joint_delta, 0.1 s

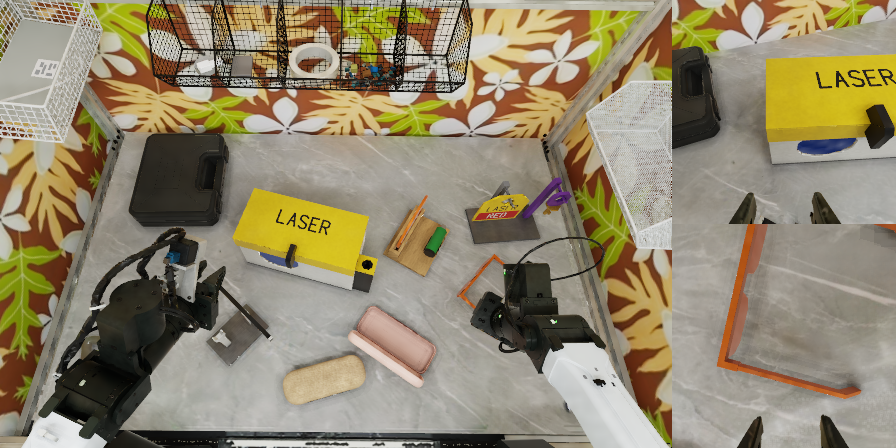R joints 1 71 40 -39 4 31, 259 -306 73, 35 -5 -94, -47 -87 -13, 35. L joints -21 51 36 -14 -3 -1, 297 199 208, 83 -27 -49, -31 -95 0, 32. Camera 66 -2 834, 46 -1 -89, 1 -100 1

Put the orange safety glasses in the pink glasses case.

R533593554531540599499 L500500500500500500499
